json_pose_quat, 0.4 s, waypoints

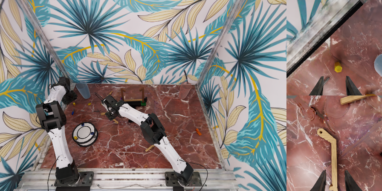R 397 151 53, 32 36 -88, 75 -66 0, 33. L 508 477 60, 23 22 -95, 73 -69 1, 36. Camera -110 -60 911, 63 -2 -78, 0 -100 2
{"right": {"position": [0.397, 0.151, 0.053], "rotation": [0.101, -0.883, -0.398, -0.225], "gripper": 0.033}, "left": {"position": [0.508, 0.477, 0.060], "rotation": [0.057, -0.906, -0.392, -0.151], "gripper": 0.036}}

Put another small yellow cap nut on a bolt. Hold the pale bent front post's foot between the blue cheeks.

{"right": {"position": [0.400, 0.161, 0.015], "rotation": [0.100, -0.881, -0.403, -0.227], "gripper": 0.034}, "left": {"position": [0.517, 0.476, 0.033], "rotation": [0.050, -0.940, -0.302, -0.151], "gripper": 0.037}}
